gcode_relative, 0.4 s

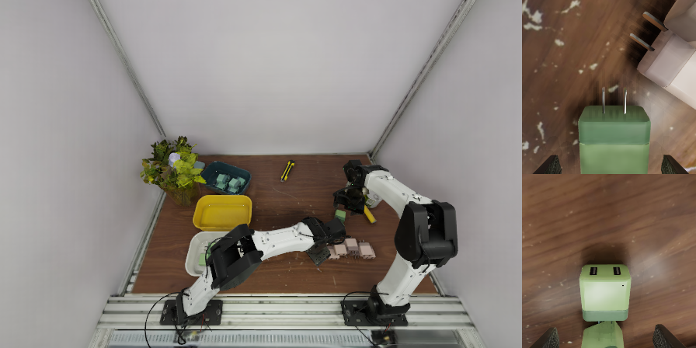R 351 -283 67, 0 0 -100, -37 -93 0, 65. L 196 -132 31, 13 -20 -97, -83 -56 1, 66. Camera -49 58 799, 64 2 -77, 0 -100 -2

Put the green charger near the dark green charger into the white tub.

T1 G91 G1 X0.0 Y0.0 Z0.0 A0.0 B0.0 C0.0 S65.7
T2 G91 G1 X-0.2 Y1.9 Z-10.8 A1.3 B0.8 C-0.2 S66.0
